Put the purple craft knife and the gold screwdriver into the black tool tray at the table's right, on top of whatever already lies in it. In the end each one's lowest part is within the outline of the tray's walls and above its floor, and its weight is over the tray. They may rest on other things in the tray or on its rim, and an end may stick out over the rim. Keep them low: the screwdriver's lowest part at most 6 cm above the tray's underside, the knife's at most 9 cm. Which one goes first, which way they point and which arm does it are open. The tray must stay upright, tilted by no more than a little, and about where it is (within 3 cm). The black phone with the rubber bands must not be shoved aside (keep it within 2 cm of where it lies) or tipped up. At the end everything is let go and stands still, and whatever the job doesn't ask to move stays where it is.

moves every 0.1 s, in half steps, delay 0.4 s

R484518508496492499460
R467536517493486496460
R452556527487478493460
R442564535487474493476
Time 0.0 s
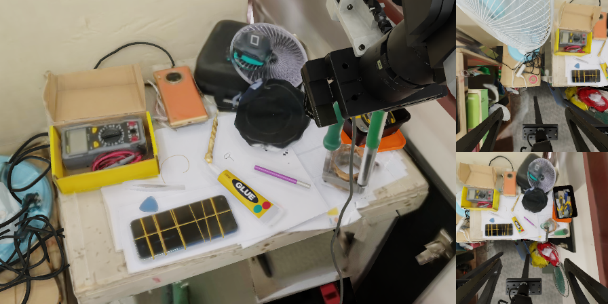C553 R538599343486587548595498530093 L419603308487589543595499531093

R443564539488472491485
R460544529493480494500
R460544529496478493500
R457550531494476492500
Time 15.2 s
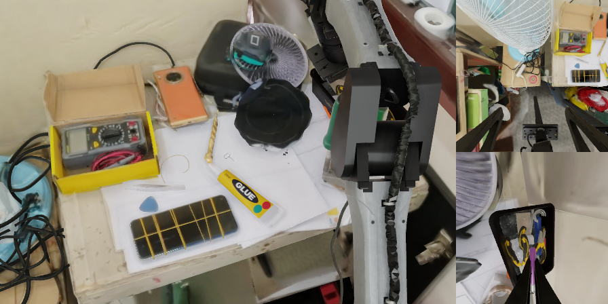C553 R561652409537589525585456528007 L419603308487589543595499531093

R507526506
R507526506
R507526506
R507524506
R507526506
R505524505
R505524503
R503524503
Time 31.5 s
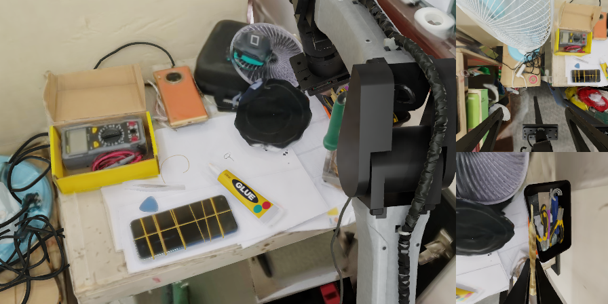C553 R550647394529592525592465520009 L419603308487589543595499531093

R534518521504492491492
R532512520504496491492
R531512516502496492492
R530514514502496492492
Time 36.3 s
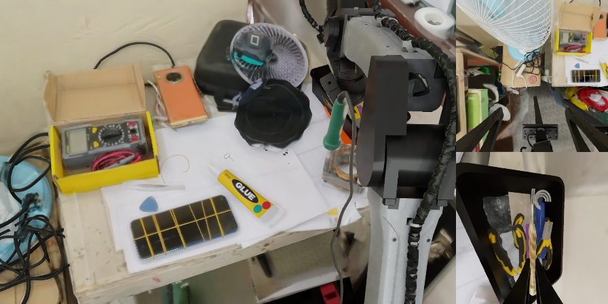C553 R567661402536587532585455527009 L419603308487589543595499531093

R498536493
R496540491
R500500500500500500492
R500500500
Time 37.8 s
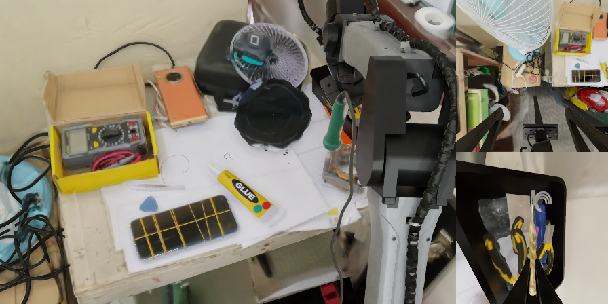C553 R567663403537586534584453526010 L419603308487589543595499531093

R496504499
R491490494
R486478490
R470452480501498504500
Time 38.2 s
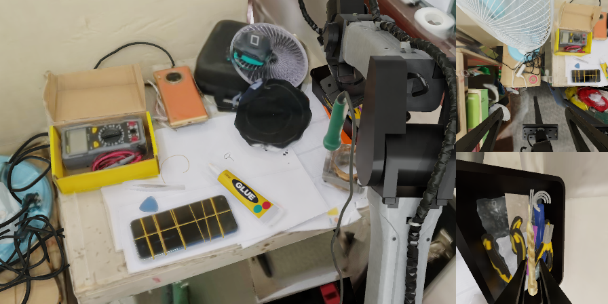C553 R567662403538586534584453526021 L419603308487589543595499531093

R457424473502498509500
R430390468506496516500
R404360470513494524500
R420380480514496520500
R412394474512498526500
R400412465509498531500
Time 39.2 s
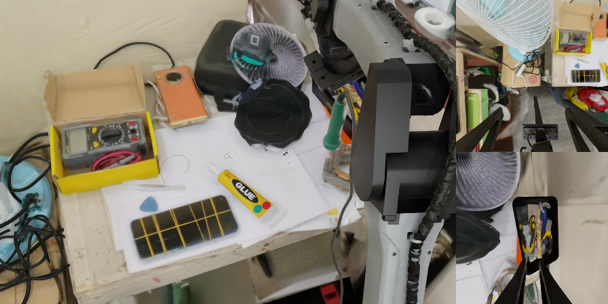C553 R554646399528589536588461528021 L419603308487589543595499531093

R490466491507502506500
R491464494509502506500
R491464494509502506500
R491464494509502504500
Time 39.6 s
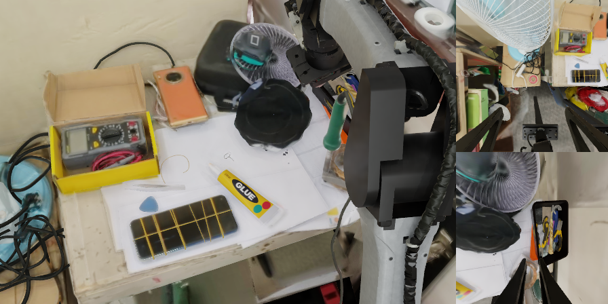C553 R546642396521591536590467530021 L419603308487589543595499531093

R491464494509502504500
R493464494509502504500
R493464494509502504500
R493464494509500504500
R493464494509500504500
R493464494509500504500
R491464494509500504500
R491464494509500504500
R493470494507502504500
R495482495
R495488495
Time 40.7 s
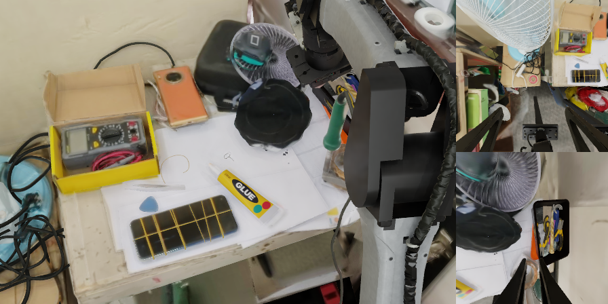C553 R546642396521591536590468529021 L419603308487589543595499531093

R495488495
R495488495
R495488495
R497488495
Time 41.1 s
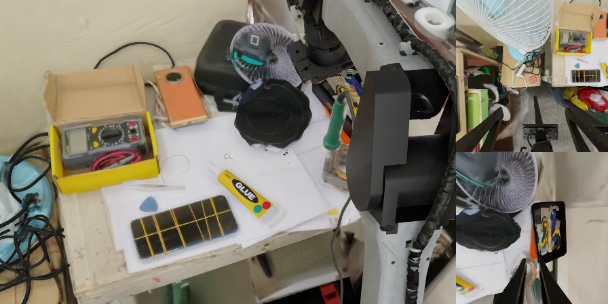C553 R546639396520590538590468528021 L419603308487589543595499531093

R497488495
R497490497
R497494497
R497494495
R497494497
R497494497
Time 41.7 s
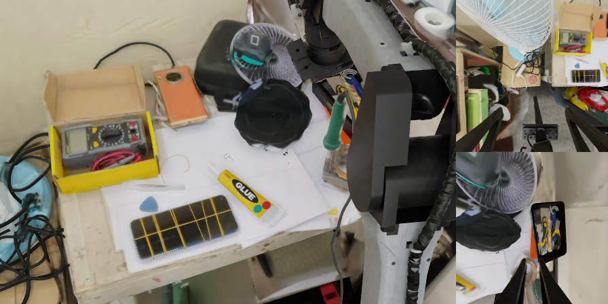C553 R546639396520590538591468527021 L419603308487589543595499531093

R497494497
R497494497
R497494497
R499494498
R499496498
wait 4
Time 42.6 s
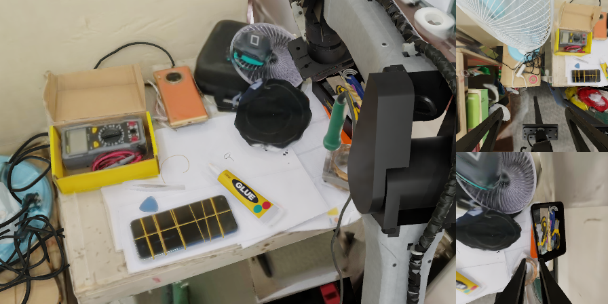C553 R546638396520590539591469527021 L419603308487589543595499531093

done
